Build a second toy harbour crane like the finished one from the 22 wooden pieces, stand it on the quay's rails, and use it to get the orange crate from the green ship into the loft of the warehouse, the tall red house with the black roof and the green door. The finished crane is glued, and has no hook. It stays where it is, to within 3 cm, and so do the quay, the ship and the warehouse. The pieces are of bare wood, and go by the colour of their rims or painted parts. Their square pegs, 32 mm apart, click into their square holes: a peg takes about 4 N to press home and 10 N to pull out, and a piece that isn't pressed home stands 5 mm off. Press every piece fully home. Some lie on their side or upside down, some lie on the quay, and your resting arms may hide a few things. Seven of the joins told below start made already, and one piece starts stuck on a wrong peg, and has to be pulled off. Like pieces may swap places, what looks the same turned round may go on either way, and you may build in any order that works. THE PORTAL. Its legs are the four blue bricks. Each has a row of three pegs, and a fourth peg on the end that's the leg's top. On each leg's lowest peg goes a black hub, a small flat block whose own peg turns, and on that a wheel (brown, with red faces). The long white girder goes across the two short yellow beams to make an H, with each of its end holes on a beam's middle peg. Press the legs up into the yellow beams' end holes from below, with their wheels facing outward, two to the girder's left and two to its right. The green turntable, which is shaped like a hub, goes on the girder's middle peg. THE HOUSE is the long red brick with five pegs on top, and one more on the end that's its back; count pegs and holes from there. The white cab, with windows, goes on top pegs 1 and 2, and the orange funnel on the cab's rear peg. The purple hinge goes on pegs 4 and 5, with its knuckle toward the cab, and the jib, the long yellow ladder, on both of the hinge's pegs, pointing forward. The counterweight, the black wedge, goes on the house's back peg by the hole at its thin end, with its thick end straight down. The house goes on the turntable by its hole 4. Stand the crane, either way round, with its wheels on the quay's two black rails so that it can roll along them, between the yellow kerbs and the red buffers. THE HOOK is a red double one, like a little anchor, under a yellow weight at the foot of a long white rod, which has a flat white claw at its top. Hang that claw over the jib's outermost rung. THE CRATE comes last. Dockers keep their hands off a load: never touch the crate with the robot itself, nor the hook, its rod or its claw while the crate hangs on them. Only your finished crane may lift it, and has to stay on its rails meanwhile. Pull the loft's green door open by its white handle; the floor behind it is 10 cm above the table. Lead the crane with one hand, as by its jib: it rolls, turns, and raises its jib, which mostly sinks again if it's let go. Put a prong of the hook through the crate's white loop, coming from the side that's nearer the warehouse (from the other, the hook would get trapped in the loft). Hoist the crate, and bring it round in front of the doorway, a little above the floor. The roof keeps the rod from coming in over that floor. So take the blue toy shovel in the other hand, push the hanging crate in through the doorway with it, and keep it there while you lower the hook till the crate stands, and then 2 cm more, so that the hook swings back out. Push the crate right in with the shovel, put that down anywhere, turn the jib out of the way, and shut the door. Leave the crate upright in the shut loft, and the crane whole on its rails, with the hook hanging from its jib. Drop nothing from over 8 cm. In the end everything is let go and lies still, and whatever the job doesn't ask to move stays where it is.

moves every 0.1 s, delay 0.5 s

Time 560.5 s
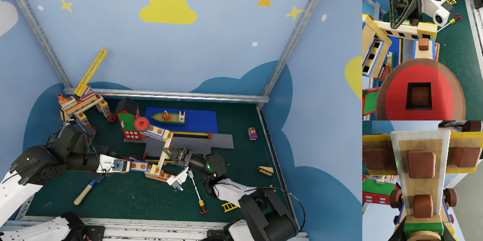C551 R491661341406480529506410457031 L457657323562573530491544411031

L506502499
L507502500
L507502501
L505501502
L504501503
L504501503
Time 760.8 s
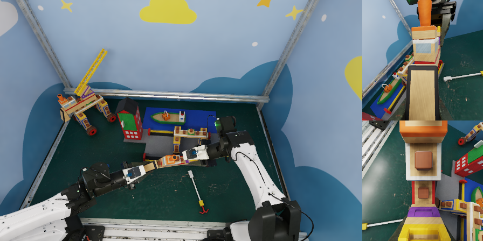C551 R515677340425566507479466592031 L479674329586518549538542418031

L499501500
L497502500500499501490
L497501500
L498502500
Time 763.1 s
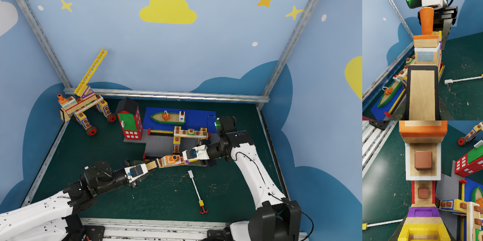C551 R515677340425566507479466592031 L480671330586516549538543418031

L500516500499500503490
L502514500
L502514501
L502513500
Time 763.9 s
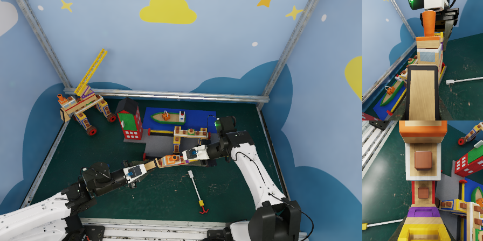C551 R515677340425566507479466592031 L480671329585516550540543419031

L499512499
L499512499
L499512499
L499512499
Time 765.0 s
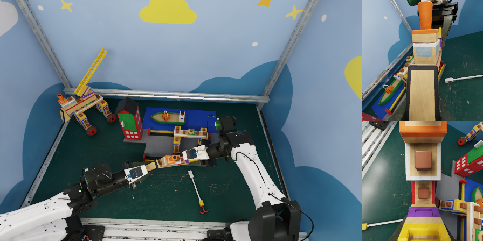C551 R515677340425566507479466592031 L480674329585517550539543419031

L508504504
L507502503
L505499501
L504499500
L503499499
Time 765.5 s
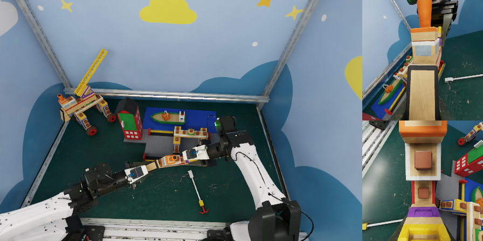C551 R515677340425566507479466592031 L480674330585518550539543419031

R499500498 L502499499
R499500497 L500501500
R498500497 L498502501500500501490
R498499496499498501490 L497503503
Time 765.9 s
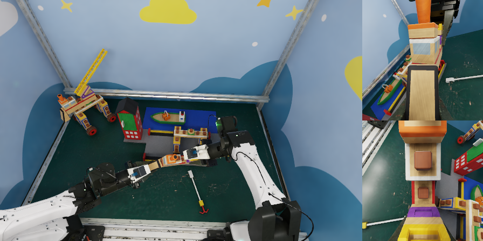C551 R516677340426566508480466592031 L482675331584518551540544419031

R498499495 L496505503500499501490
R497499494 L495506504
R497498494498498501490 L493507506499499502490
R497498493498498502490 L492507506499498502490
R497498493498498502490 L493508505498498503490
R497498493498498502490 L494508504498498503490
R498498493498498501490 L495507503498498502490
R498498494 L497508504498499502490
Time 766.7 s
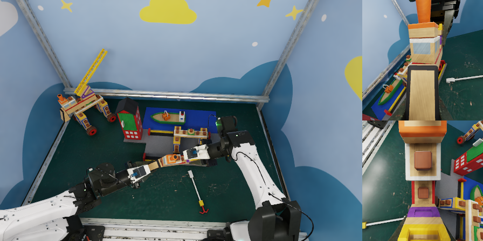C551 R516677340426566508480466592031 L481675331584517551540544420031

R498499494 L500508504
R499499496 L501506502499500502490
R499500497499499500490 L503504500499501501490
R499500497 L502504500
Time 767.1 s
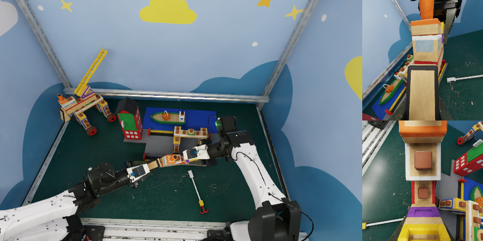C551 R515677340425566508480466592031 L481676332584517551540544420031

R499500498 L501502498
R499501499499500500490 L501500497500502501490
L500500498
L500500498
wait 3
L500500498
L501500498
L501500498
L501500498
L501500498
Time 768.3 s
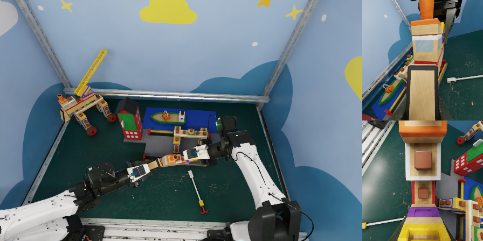C551 R516677340426566508480466592031 L481676332584517551540544420031

L502500498
L502500499
hold
R498498497499499501490 L500505502499500501490
R497496494499498503490 L499509504498499502490
R497496494499498503490 L499509504498499502490
R497497494498498503490 L500509504498499502490
R496496495499498503490 L502509503497503500490
R496496495499498503490 L503509503496508497490
R496496495499498503490 L504509503496511495490
R495495494499497504490 L505510501495513494490
R495495494499497504490 L506509500495513493490
R495495494499497503490 L506508499494514493490
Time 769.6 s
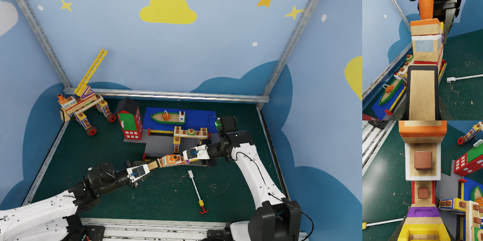C551 R515677340426566508479466592031 L481676332584517551540544419031

R495495495499497503490 L506507498494514492490
R495496495499498503490 L506506497495515492490
R493493494499497505490 L505507497495511495490
R491491493499496506490 L504508497495506498490
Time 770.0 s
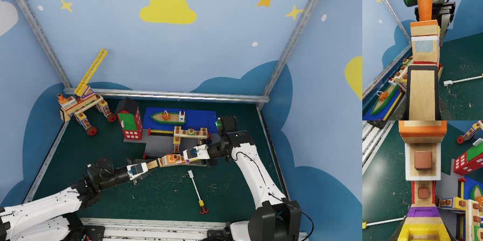C551 R516677341426566508480466592031 L482676333590513541533541415031

R487487489499495509490 L503513497494502501490
R483482487498493512490 L502518499492500503490
R479477484498491515490 L500522500491498507490
R476472481498490518490 L499527500489497511490
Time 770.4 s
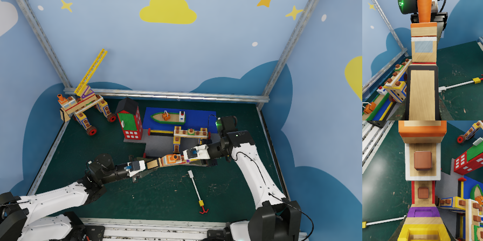C551 R516677341426567508480466592031 L483677333596507528524536410031

R477473482498491518490 L500528501490496509490
R480473484498492517490 L501529502492494507490
R481474485497493516490 L503530505492496504490
R481474485497493516490 L503531507492497501490
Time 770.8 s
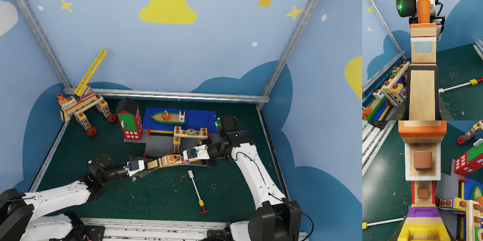C551 R515677340426566508480467592031 L483677333597506525522535409031

R487481489497496512490 L502521507493500500490
R490486493498497509490 L501510505495502500490
R492488494498498508490 L499506504494502501490
R491488494498498508490 L500504502495502501490
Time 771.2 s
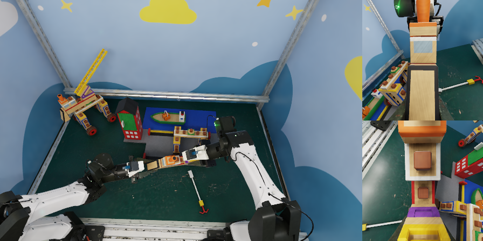C551 R514677339425566506478466591031 L483677332597506525521534408031

R494491496498499506490 L500501501496502500490
R497494498499500504490 L500499501497502500490
R499496500499500503490 L500497501498502499490
R501498501500501502490 L499495500499502499490
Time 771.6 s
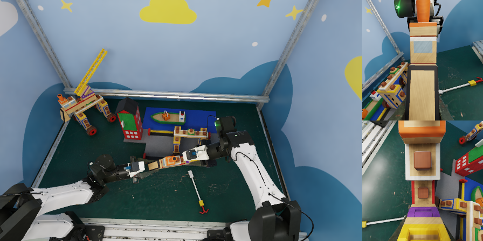C551 R515678340426567507478466591031 L484679333597504524521534408031

R502499502500501501490 L499495500
R502499502 L497494499499499503490
R502499502 L495493498499496506490
R502499502 L495494499499496506490
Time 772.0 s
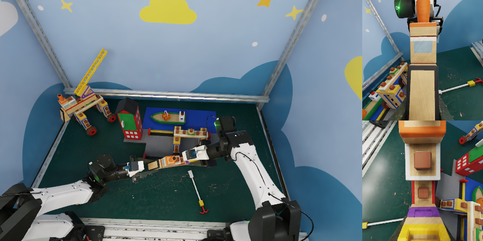C551 R515677340426567507478467592031 L484678333597503523520533408031

R504501503 L497498502500497502490
R506503504501502498490 L500502506501499499490
R507503504501502497490 L501502505
R506503504501502497490 L501502504
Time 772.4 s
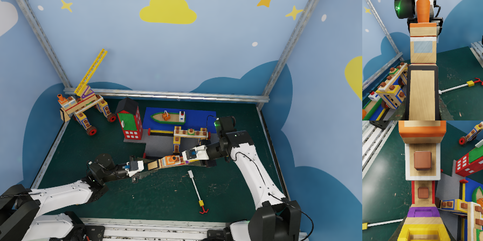C551 R515677339425566506478467592031 L483678332597504523520533408031

R505502503 L500501502
R505502503 L499501502
R504502503 L499501502
R504502503 L499501502
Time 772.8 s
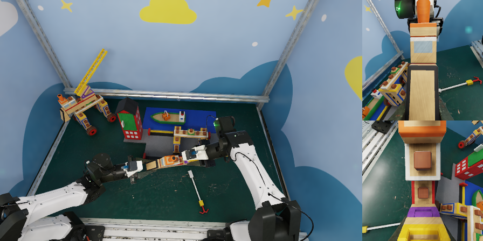C551 R514676339424565506478466592031 L483676332597506524521533408031

R505502503 L499501502
R505502503 L499501502
R504502503 L499501502
R504502503 L499500502
R504502502 L499500502
R504502502
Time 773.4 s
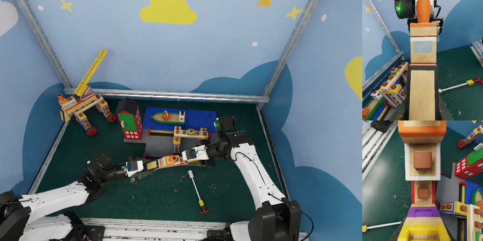C551 R514677339424565506478466592031 L483676332597506524521534408031

R504502502
R498496498500499502490 L500505501498498502490
R492491493499497506490 L501510501497496506490
R487485489498495510490 L501516501495496507490
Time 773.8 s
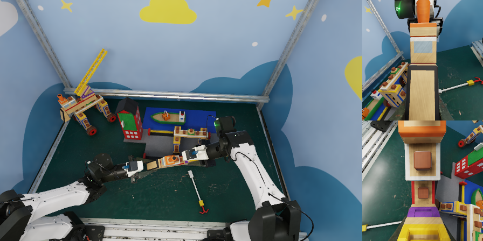C551 R514677339425565506478466592031 L483677332597505524521534408031

R483479486498493514490 L500522502493495509490
R479473482497491517490 L499527503491494512490
R475467478497490521490 L498532503489494516490
R476468479496490520490 L499533503490493514490
R476468479496490520490 L500536503492492511490
R477469479496490520490 L501537505491494508490
R477469480496491520490 L502537506491496505490
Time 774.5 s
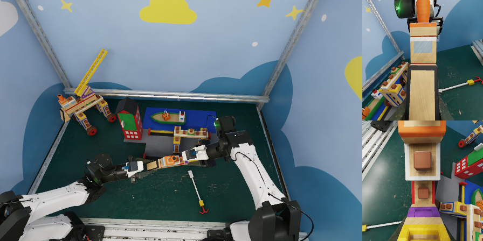C551 R514677339425565506478466591031 L483677332597506524521534408031

R477469480495491520490 L501532507490499505490
R476468479495491520490 L501529506488501506490
R480475483496493516490 L499519503489501508490
R484481487496495513490 L499514501490500509490
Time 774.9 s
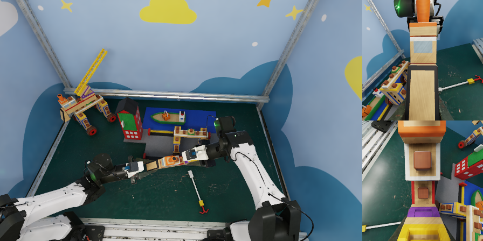C551 R514676339424565506477465591031 L483676331596507526522535409031

R488485490497496510490 L499509500492500509490
R489487492498496508490 L499509500493500508490
R492491494499497506490 L499507500495500506490
R495494496499498504490 L499506500496500505490
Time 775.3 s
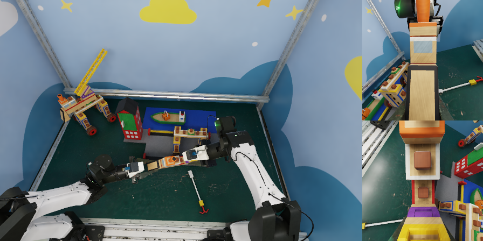C551 R515677340425566507477465591031 L483678332597504524521535409031

R496496497500498503490 L499504500497500504490
R498498499500499502490 L499503499498501503490
R500500500500500500490 L499501499
R501501501 L499500499499501502490
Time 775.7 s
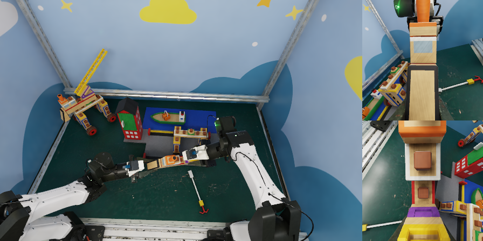C551 R514677340425565506479466592031 L483677332597507524520534408031

L497499499501496501490
L496498498503492500490
L496499498502495500490
R502502501 L496500502500498500490
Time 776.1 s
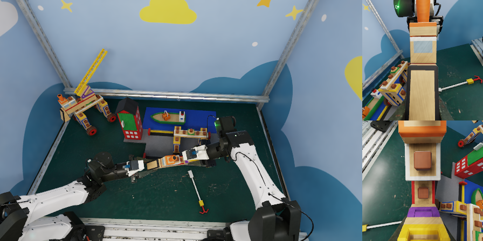C551 R514677339424565506479466592031 L483676332597508524520534408031

R503502502 L498500503
R503502502 L499500503
R503502502 L499501503
R503502502 L499501503
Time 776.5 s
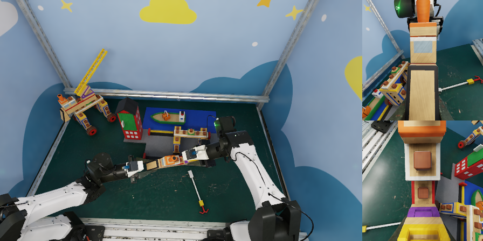C551 R514676339424565506478466591031 L483676331596507525521534409031

R503502502 L499500503
R503502502 L499500502
R502502501 L499500502
R502502501 L499500502
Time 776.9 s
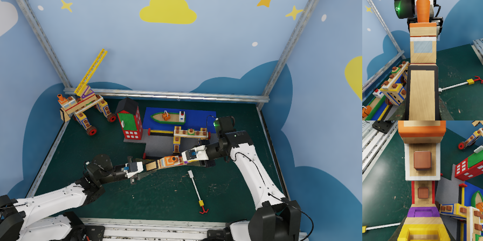C551 R513676339424564505477466591031 L482676331596507525522535409031

R502502501 L499500502
R502502501 L499501502
R502502501 L499500502
R502502501 L499500502
R502502501 L499501502
R504503502500502497490 L500498502501499500490
R505505504500502496490 L501495501502498500490
R507506504501502496490 L501493500503498500490
R508508506501503494490 L501491500504498500490
R510510507501503493490 L501489499504499499490
R510510507501503493490 L501488499505499499490
R510510507501503493490 L501488499504499499490
R510509507501503493490 L501488499504499499490
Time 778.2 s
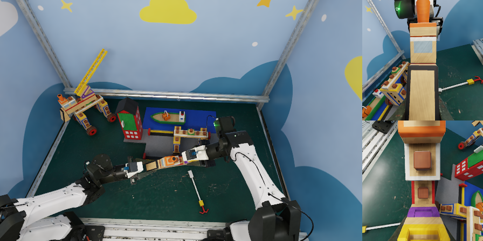C551 R513676339424564505477466591031 L483676331596507525522535409031

R510509507501503493490 L500488499504500499490
R510509507502503493490 L500488500504500499490
R509509507502503493490 L500488500504500498490
R509510507501503493490 L500488500504500498490
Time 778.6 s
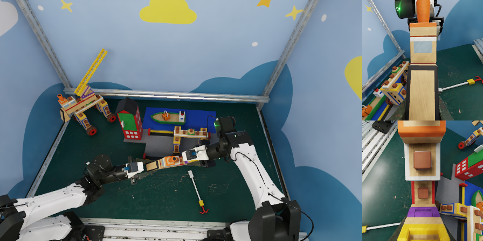C551 R514677339424564505478466591031 L483676331596507526522535409031

R509509507502503493490 L500488500504500498490
R509509507502503493490 L500488500504500498490
R510509507501503493490 L500488500504500498490
R510509507502503493490 L500488500504500499490
R509509507502503493490 L500489500504500499490
R510510507501503493490 L500489500504500498490
R510510507502503492490 L500490500504500498490
R510510507502503492490 L500490500504500498490
R510510507502503492490 L500490500504500498490
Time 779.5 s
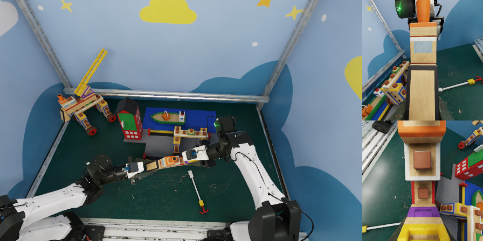C551 R514677339424564505478466591031 L483676331596507527523535409031

R510510508502503492490 L501490500504500498490
R510510507502503492490 L500490500504500498490
R510510507502503492490 L500490500504500498490
R510510507502503492490 L501490500504500498490
R510510507502503492490 L501490500504500498490
R510510507502503492490 L500490500504500498490
R510510507502503493490 L500490500504500498490
R507508506501502494490 L500493501503499499490
R505506504501502495490 L501495501
R504504503501501497490 L501497501502499500490
R502502502501500498490 L501499501
R500500500501500499490 L501501501501499501490
R499500500 L501502501
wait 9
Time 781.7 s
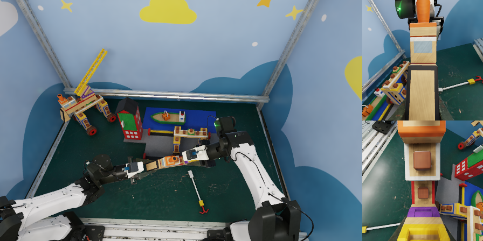C551 R514676339423564505478466591031 L483676331596508527523535409031

hold
hold
hold
hold
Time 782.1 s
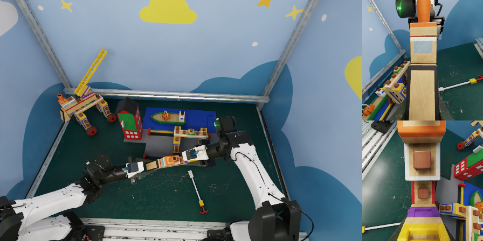C551 R514676339423564506478465591031 L483676331596508528523536410031

hold
hold
L500500500499500500527
L500500500499500500527
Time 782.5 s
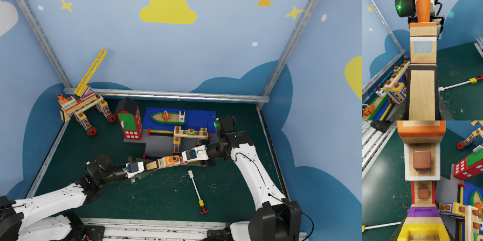C551 R514676339424565507478464591031 L483676331596508528523537410031

L500500500499500500524
R497496500501498503490
R496494501502497504490
R496494501502497504490
R496494501503497504490 L489499495
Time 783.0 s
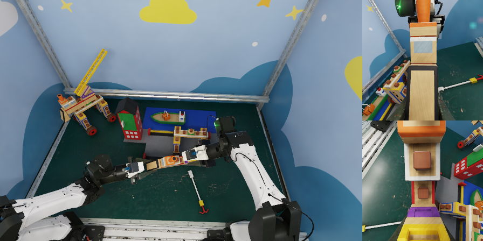C551 R514677339425566506478466592031 L483676332596508528523537410045

R495494502503497504490 L477498491
R495494502503497504490 L467498486
R495494502503497504490 L463506482497502502500
R496494502503497504490 L468515486494500503500
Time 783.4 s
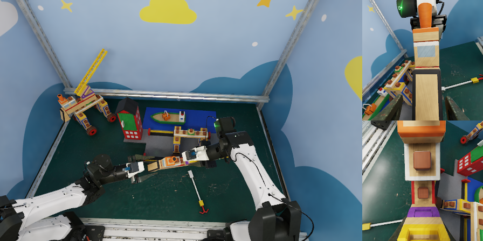C551 R515678339426567506479469593031 L483676332595508529524538410057

R496494502503497504490 L474522489491498504500
R497492505500501502490 L483528497488497504500
R499490508498505500490 L488530505487496504500
R502487512494511498490 L494531514486496503500
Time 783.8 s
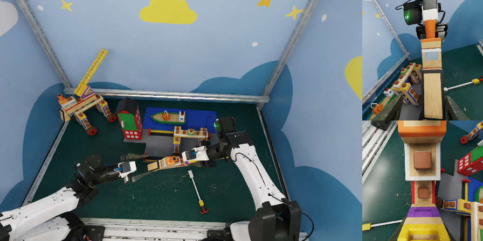C551 R515678339426567506479469593031 L476671331595503530527540412057

R503482518493515496490 L498531518485496502500
R504481521492518496490 L501529520486496501500
R504483521491520495490 L501521521488496500500
R505486521490521495490 L501514523491495498500
